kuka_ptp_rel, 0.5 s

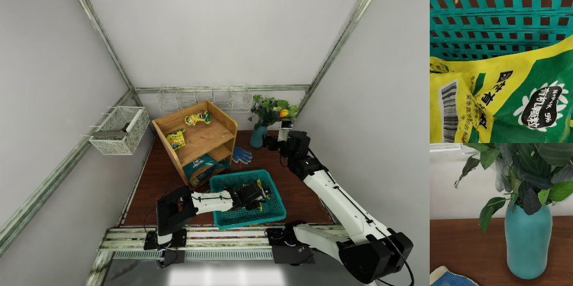R joints 13 70 64 -13 8 8, 405 -245 310, 94 5 -34, 2 -100 -9, 89. L joints -74 110 69 -7 -6 12, 180 -160 65, 30 -60 -74, -95 -24 -20, 60. Camera -40 57 789, 65 0 -76, -1 -100 -1

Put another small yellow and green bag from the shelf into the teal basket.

L: PTP_REL {A1 -0.05, A2 -0.11, A3 -0.12, A4 0.02, A5 -0.05, A6 -0.02}
L: GRIP(20.5)
